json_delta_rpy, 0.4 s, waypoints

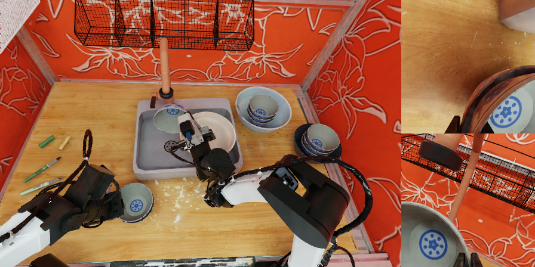R 399 -11 217, 93 30 22, 21 -91 36, 6. L 184 191 52, 29 -22 -93, 18 -95 28, 17. Camera 0 0 717, 56 -7 -83, -3 -100 7

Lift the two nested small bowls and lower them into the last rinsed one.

{"right": {"position": {"x": -7.5, "y": -2.3, "z": -4.0}, "rotation": {"roll": 1.3, "pitch": -0.7, "yaw": -0.2}, "grip": 0.00}, "left": {"position": {"x": -0.7, "y": 0.0, "z": 3.3}, "grip": 0.00}}
